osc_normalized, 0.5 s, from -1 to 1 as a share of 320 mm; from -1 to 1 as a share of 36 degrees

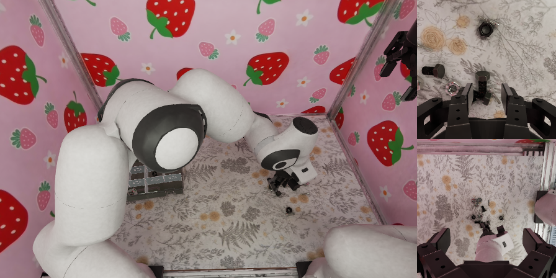R 321 -385 519, 0 0 -100, -100 -1 0, 85. L 308 -206 77, -1 0 -100, -42 91 0, 34. Camera -114 53 866, 64 0 -77, -2 -100 -2

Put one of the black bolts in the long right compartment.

[0.000, 0.000, 0.000, 0.000, 0.000, 0.000, -1.00, -0.003, -0.015, -0.005, 0.002, 0.000, 0.016, 0.19]
